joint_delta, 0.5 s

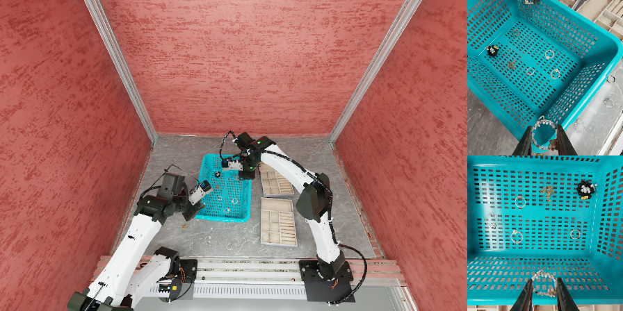R joints 40 127 125 -74 -11 -47, 355 27 144, 6 29 -95, 100 -5 5, 27. L joints -16 51 50 -57 20 34, 201 192 182, 39 -46 -80, -81 -59 -6, 26. Camera -122 62 880, 63 0 -77, 1 -100 0

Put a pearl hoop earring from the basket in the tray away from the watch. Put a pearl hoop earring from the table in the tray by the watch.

R458419420525455446494 L284545522528380344495
